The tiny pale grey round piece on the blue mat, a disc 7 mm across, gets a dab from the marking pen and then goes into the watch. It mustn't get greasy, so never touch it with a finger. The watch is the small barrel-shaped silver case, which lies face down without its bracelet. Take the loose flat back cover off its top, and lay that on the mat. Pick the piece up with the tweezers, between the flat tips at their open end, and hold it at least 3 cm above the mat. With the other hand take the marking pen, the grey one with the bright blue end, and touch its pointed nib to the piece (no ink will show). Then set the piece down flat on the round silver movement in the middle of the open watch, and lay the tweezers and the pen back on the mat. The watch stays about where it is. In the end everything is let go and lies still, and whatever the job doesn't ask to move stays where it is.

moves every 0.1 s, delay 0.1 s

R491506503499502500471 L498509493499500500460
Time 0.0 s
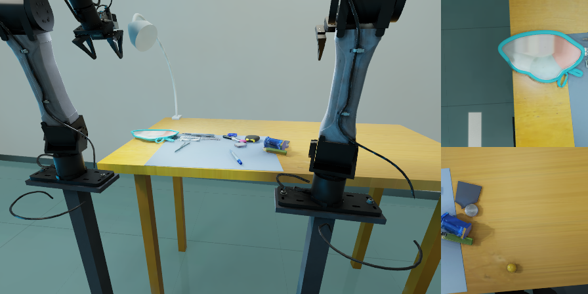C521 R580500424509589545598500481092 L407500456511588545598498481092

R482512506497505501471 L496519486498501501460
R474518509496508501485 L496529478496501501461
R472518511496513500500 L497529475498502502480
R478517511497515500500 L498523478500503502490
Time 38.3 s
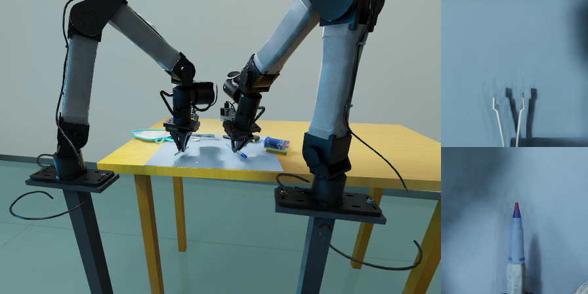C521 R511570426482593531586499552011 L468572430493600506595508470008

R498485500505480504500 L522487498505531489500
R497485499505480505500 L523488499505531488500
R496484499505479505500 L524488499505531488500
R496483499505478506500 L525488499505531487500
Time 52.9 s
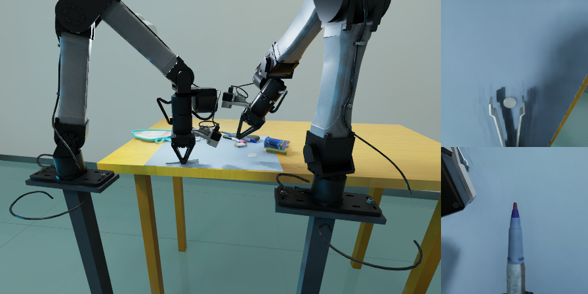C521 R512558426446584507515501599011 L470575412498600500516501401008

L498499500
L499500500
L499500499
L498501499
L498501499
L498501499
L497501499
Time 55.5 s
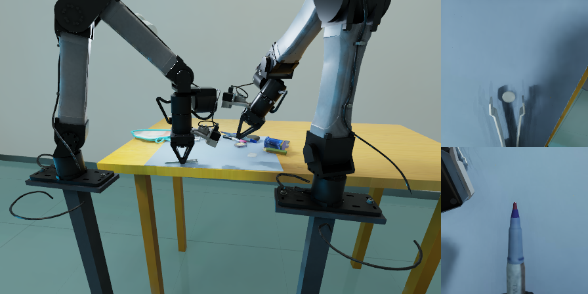C521 R512558426446584507515501599011 L470574412497600500516501401008

L499496500
L499496500
L499497499
L499498499
L499499499
L500499500
hold
L501498501
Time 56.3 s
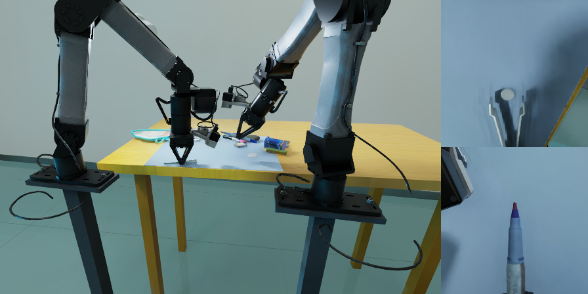C521 R512558426446584507515501599011 L469575412497600500516500401008

L502498501
L502498501
L502498501
L502498501
L502498500
L502498500
L502498501
L502498501
L502498501
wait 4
L501500500
L501501500
L502502500
L502502501
L501503501
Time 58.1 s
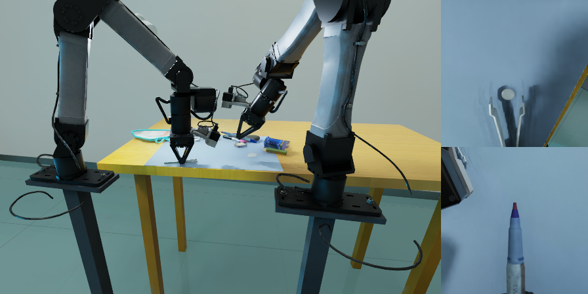C521 R512558426446584507515501599011 L469574412497600500516501401008

L501504500
L501504500
L500504500
L500504500
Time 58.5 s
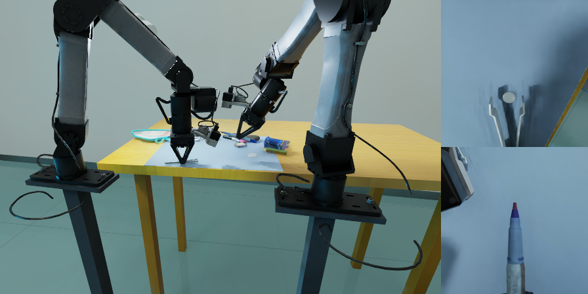C521 R512558426446584507515501599011 L470574412498600500516501401008

L499504500
L499504499
L499504500
L498504499
L498504499
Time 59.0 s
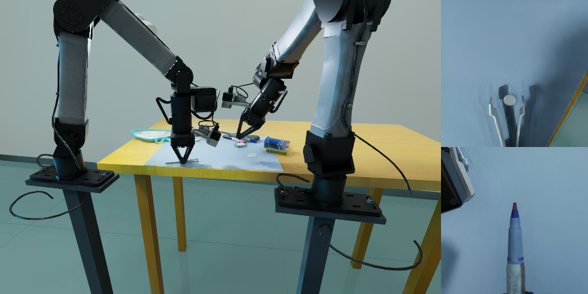C521 R512558426446584507515501599011 L470574412499600501516501401008

L498504499
L497504499
L497504499
L498504499
L498503499
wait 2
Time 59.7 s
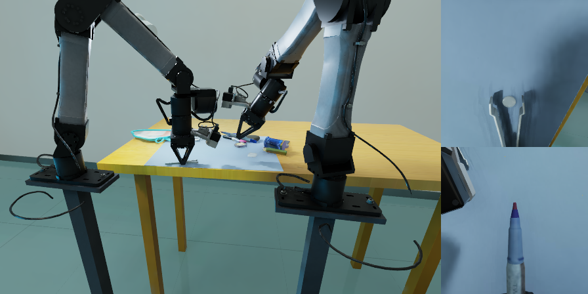C521 R512558426446584507515501599011 L470575412498600500516501401008

hold
hold
L499501500499500502500
hold
L499501500499500503500
L499501499499500503500
L499501499499500503500
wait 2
L499501500499500502492
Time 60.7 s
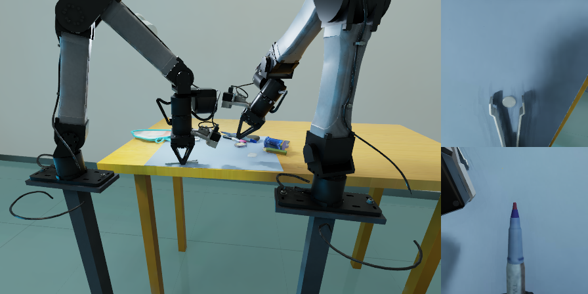C521 R512558426446584507515501599011 L470575412498600500516501401008

L499501500499500501492
L499501501500500502504
hold
hold
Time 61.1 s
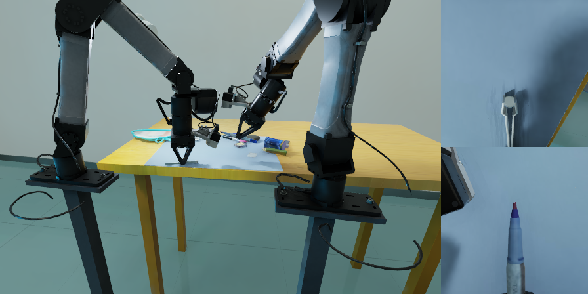C521 R512558426446584507515501599011 L470575412498600500516500401003

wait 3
L499493500
L499486500
L500477501500500500500
L501469502500500498500
L503468503501499492500
